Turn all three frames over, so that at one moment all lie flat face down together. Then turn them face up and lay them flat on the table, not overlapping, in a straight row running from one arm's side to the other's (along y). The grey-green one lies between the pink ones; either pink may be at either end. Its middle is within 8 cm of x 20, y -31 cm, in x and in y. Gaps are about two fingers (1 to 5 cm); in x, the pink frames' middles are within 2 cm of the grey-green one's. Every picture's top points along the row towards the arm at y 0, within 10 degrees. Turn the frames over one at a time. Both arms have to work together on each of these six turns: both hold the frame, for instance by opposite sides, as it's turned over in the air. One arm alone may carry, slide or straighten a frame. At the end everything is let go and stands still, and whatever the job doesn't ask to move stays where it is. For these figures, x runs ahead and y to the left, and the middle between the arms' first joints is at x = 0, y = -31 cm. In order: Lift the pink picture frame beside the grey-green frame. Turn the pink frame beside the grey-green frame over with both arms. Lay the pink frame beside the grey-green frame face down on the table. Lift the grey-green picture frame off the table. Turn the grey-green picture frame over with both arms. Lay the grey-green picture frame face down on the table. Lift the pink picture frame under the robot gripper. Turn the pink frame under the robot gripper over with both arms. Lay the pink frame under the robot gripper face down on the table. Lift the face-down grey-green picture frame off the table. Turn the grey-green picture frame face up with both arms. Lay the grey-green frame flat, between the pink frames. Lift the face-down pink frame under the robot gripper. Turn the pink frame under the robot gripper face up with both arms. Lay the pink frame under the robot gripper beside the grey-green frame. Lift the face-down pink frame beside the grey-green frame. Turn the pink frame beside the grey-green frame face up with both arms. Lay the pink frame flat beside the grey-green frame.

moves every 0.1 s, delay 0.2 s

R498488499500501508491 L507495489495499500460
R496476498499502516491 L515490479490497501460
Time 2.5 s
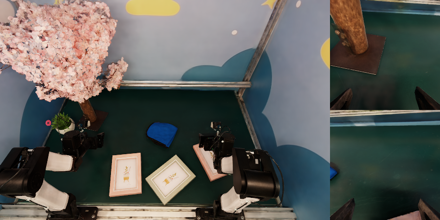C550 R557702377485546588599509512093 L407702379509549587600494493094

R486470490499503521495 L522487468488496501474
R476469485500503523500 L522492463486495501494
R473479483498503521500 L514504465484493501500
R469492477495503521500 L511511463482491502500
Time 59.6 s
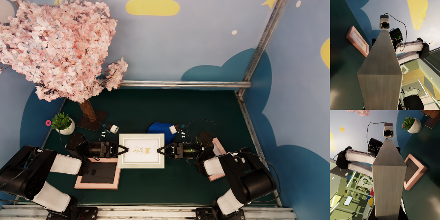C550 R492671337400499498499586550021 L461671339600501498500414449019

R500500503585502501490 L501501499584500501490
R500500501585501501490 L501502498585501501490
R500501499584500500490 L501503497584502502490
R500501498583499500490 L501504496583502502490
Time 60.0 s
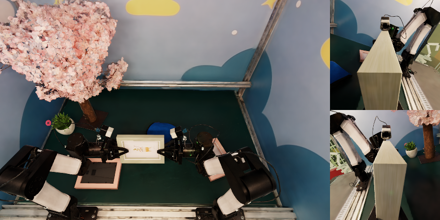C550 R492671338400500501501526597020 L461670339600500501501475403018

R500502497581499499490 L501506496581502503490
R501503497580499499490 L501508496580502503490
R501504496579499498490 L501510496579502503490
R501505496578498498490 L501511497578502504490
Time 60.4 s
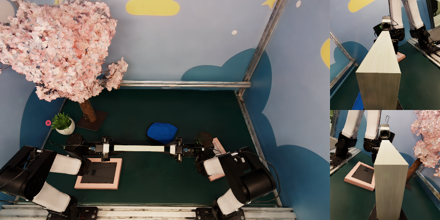C550 R492670340400500503503438578020 L461669339600499502503563422018

R500507496577498497490 L501513497576502504490
R500508496553498497538 L501514498553502504490
R501509496530498497538 L501515499529502504490
R501509495511498498529 L501515500510501503490
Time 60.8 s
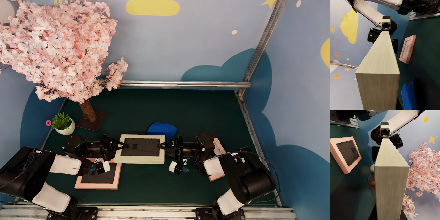C550 R492669340400499503501402519023 L461668339600498501502598482018

R501506495504498498500 L501514501501501503490
R501505495 L501513501497501502490
R501504495 L501513501495501503490
R516503498498504499528 L501512501494501502490
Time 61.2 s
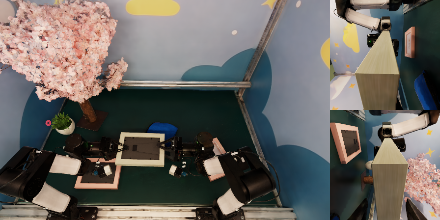C550 R492671340400501503499400500056 L461669338600498500502600504018

R531501501498509500528 L500511501493500502490
R532500502499510500514 L500508501494500502490
R534502505499511501500 L500506501494500501490
R535506507498511500500 L500504501496500501490
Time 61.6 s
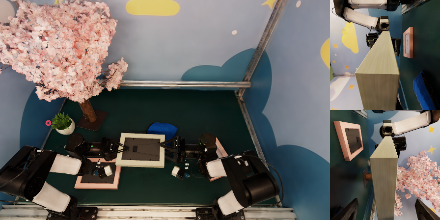C550 R498672340400502509498400501084 L461670338600499499501600503018

R533507506498510500500
R521497504493511499500
R509491500487511497500
R503483498480513496500
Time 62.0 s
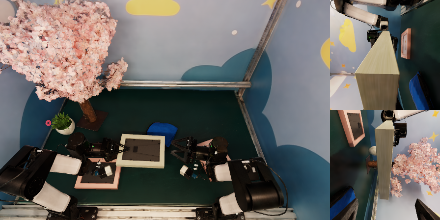C550 R509673344403503524498400503084 L461672338600501499499600498018

R502483500473515495500
R498486503466515494500
R496491503462516494500
R491500499459516494473
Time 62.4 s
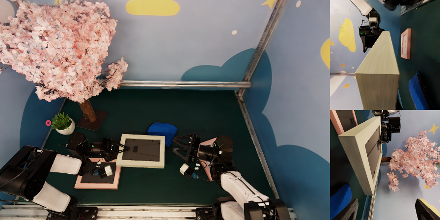C550 R509662341405506531497400508084 L461672338600501499499600498018

R487506495458516494473
R484509491459515494485
R484508491462516493500
R484507491464515493500
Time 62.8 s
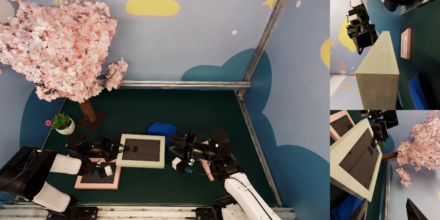C550 R504657339409521536494408538057 L461672338600501499499600498018

R484506491465515493500
R483506492466514494500
R483506491467513494500
R482506491468513493500
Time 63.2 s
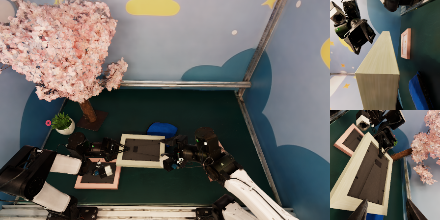C550 R495657333414538533491424565056 L461672338600501499499600498018

R481505490468512493500
R481501489469511494500
R481502489470511494500
R488502492477510496500
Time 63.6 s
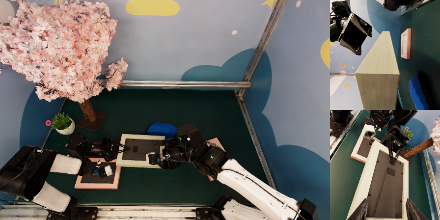C550 R487659329419554524490448585056 L461672338600501499499600498018

R489502492480509496500
R489501493481509497500
R486499494482507497500
R489498496486506499500
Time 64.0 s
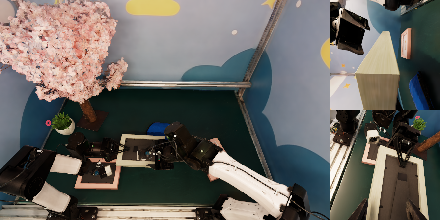C550 R482661325425565514493471595056 L461672338600501499499600499018

R492500498488506499500
R493500499489506500500
R492500500489505500500
R492501500489505500500
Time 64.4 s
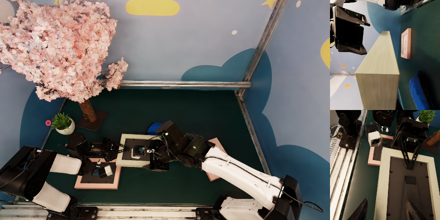C550 R479663324428568510496482598056 L461672338600501499499600499018

R491500499489504500500
R491499499489503500500
R492496498492502501500
R494494498494502502500
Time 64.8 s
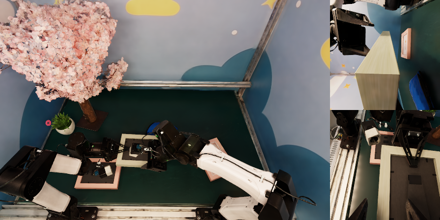C550 R478666324430571507500490600056 L461672338600501499499600499018

R496493498496501503500
R496492498497501503500
R496492498497501503500
R496492499498501503500
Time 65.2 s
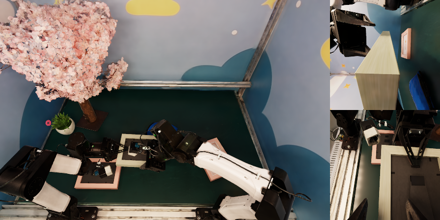C550 R477666324431572505501494600056 L461672338600501499499600499018

R496493499498500503500
R497495499
R498497500
R499498501
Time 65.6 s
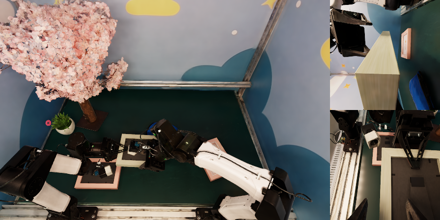C550 R477665323430571503502497600056 L461672338600501499499600499018

R499498502
R499499502
hold
hold
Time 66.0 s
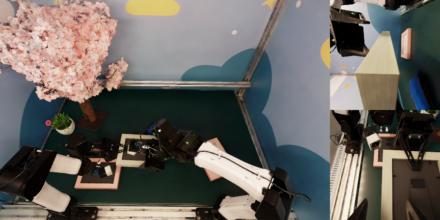C550 R476664323429571503501497600056 L461672338600501499499600499018

hold
R498508501501501500495
R495516501501501500495
R496517501
R500523500
R503523500
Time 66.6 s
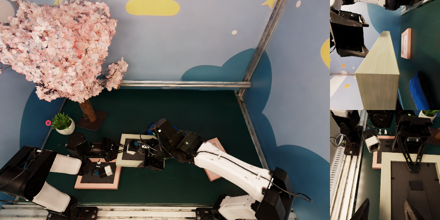C550 R475665324428569504501496600052 L461672338600501499499600499018

R505523500
R505520500
R504513501
R504510500
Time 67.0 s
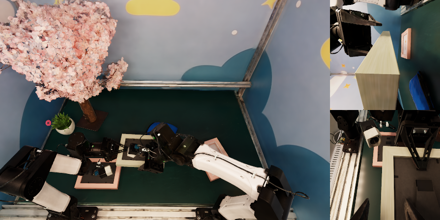C550 R475670323428570503501497600052 L461672338600501499499600499018

R505510499
R506510499
R506510499499501497500
R506510498499501496460
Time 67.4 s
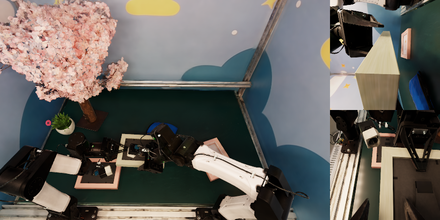C550 R475670324427568504501496600052 L461672338600501499499600499018

R506510497498501496460
R506509497498501496468
R506509498498501496480
R505508498498501496480
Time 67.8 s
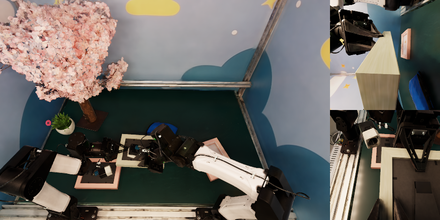C550 R475670324426568504501495600021 L461672338600501499499600499018

R505507498498501497480
R503501498498501497490
R501495498498501497490
R501495499498501497490
R501495499498501497490
R500496499
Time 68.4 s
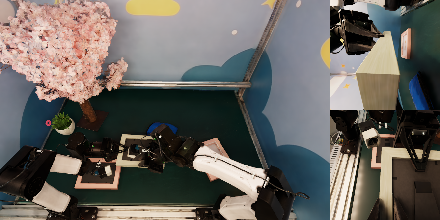C550 R475670324427568504502495600021 L461672338600501499499600498018

R499497500
R499497500
R499497500
R499497499
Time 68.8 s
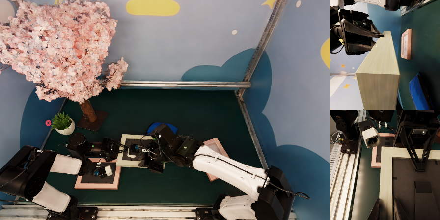C550 R475670324428569504502495600021 L461672338600501499499600498018

R499497499
R499497499
R500497500
R500497500
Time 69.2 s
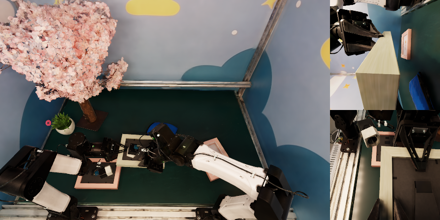C550 R475670324429570504502496600021 L461672338600501499499600498018

R500497500
R500497500
R500497500 L500500500500500500530
R499497500 L500500500500500500530
R499497500 L500500500500500500524
R494492504504499504490
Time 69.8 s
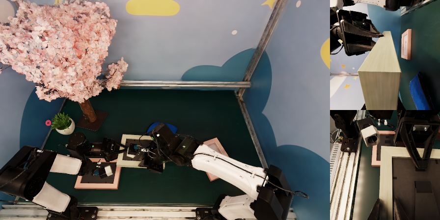C550 R476671323431572503503498600021 L461672338600500498500600499034

R494492504504499504490
R494492504504499504490
R494492504504499504490
R506486504503498503490 L489501501499496500537
R518481503502498502490 L479501502499492500537
R521492494502498502490 L471502500498490500520
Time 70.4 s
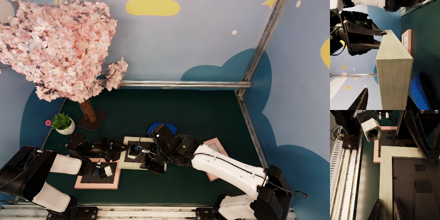C550 R477672322432573502503500600021 L461671338600500499500600501063

R516502484503497504490 L471507495495491500500
R507506482503495505490 L481508493493496500500
R497520482502495503490 L491508492493500500500
R486524486502496503490 L499507491494502500500
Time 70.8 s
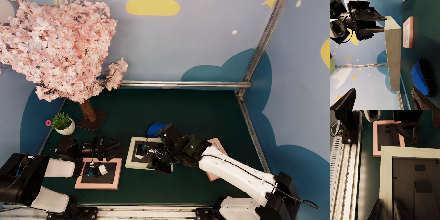C550 R485674319434575502505501600021 L451670341599499513500600505083

R481526486503497504490 L501508492494502500500
R481530491503499505490 L501509493493502500500
R481532498503500505490 L501509493493502500500
R482531501503501506490 L501509493492502500500
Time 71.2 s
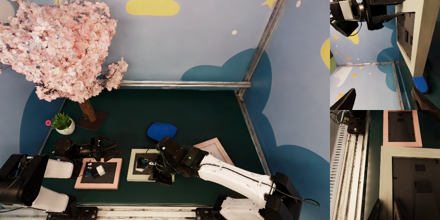C550 R484683313437577498501504600021 L451669340599499512500600505083

R483531504504500506490 L501508495493501500500
R484531505504500507490 L501506497495501500500
R485523506504500507490 L500505499496500500500
R486518506505499507490 L500504499
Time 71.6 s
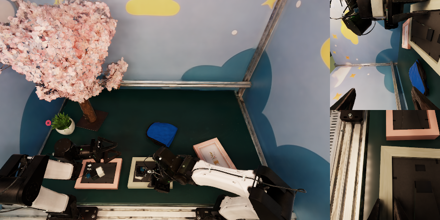C550 R483699311439579497502506600021 L451671339599500511500600502083

R486513506505499508490 L500502500
R486511505505499508490
R490513503504499506490
R494513501503499504490
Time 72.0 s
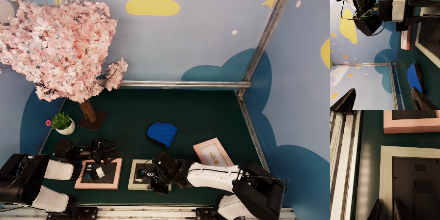C550 R481706313437578499503504600021 L451672338599500511500600499083

R497514499502499503490
R499512497501498502519
R500510496500498501519
R501508495499498500517
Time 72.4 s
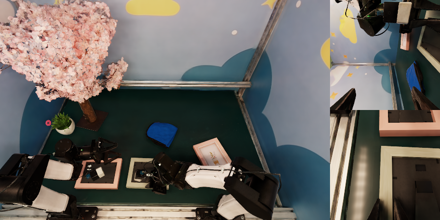C550 R480708314434575502503501600022 L451672338599500511500600498083

R501506495
R501506494
R501506494
R502498494499498500510
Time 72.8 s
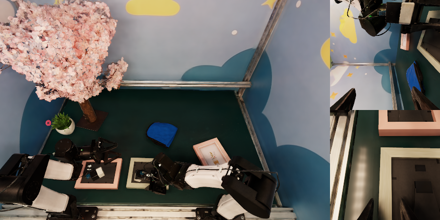C550 R479709314434575502503501600039 L451672338599500511500600498083

R501491495499498500510
R501487497499499500505
R501484497
R499482499
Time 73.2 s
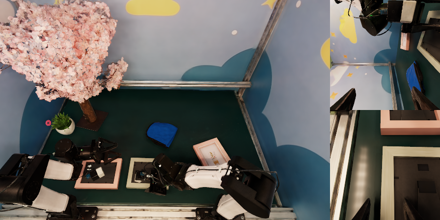C550 R480709313435576500502502600049 L451672338599500511500600498083

R498481500
R498482500
R498483500
R498484499
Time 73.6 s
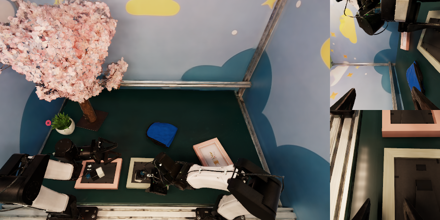C550 R480706313435576500502502600049 L451672338599500511500600498083

R498487500
R498489500
R498491500
R498490500
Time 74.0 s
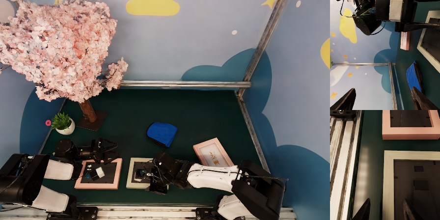C550 R480704313435576500502502600049 L451672338599500511500600498083

R497490501
R497490501
R497491501
R498494500
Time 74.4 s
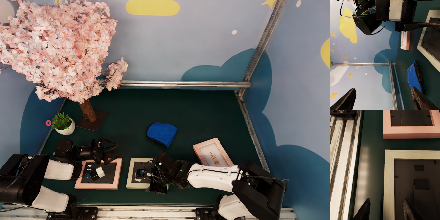C550 R480704313435576500502502600049 L451672339599500511500600498083

R500498499
hold
hold
hold
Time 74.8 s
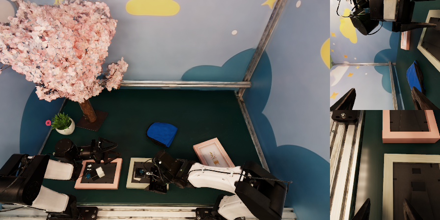C550 R480702313434575500502502600049 L451672339599500511500600499083

hold
R512495506500508500500 L500510500
R524491512500515500500 L500520500
R536490518500520500500 L500520499
R546498521499522497500 L500512497
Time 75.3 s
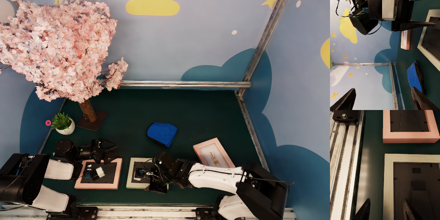C550 R480700313433574501503501600049 L451672339599500511500600499083

R547506520497521494500 L500504496
R548510518496520493500 L500503496
R549511517496519494500 L500504496
R548512516496518494500 L500505496
